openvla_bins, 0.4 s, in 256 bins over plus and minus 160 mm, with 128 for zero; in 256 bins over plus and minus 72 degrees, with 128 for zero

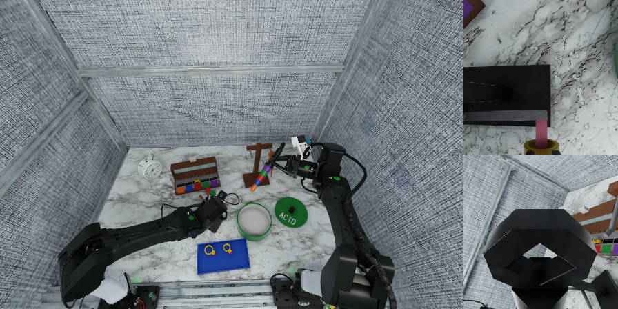R 151 24 675, -89 -23 39, 32 30 90, 20. L -71 250 783, 19 14 97, 84 49 -24, 12. Camera 846, -1 -66 -76

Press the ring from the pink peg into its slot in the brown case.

128 128 128 128 128 128 0 128 127 120 120 136 124 0
